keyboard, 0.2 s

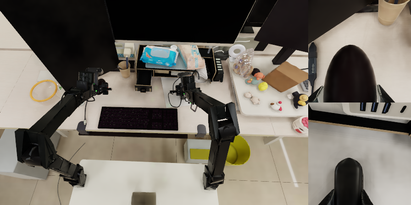R 171 856 596, -5 73 68, 100 -1 10, 29. L -287 748 533, 2 71 70, 100 1 -4, 58. Camera 980, 0 86 50, 100 0 0

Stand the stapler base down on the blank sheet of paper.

R> f5 x19 L> x22
